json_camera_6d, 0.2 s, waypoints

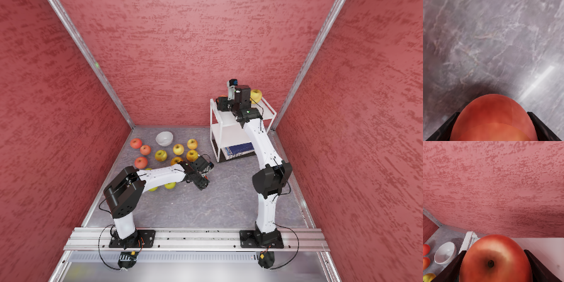R 62 -217 722, -39 -48 78, 92 -13 38, 67. L -57 238 810, 24 44 87, 66 58 -48, 73. Camera 799, 1 -64 -77
{"right": {"position": [0.062, -0.217, 0.722], "rotation": [0.078, -0.865, -0.496, 0.917, -0.133, 0.376], "gripper": 0.067}, "left": {"position": [-0.057, 0.238, 0.810], "rotation": [0.711, -0.688, 0.148, 0.660, 0.579, -0.479], "gripper": 0.073}}

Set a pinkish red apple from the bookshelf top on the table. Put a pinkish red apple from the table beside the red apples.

{"right": {"position": [0.056, -0.217, 0.725], "rotation": [0.061, -0.862, -0.503, 0.918, -0.150, 0.368], "gripper": 0.026}, "left": {"position": [-0.056, 0.238, 0.812], "rotation": [0.715, -0.685, 0.139, 0.653, 0.585, -0.481], "gripper": 0.032}}
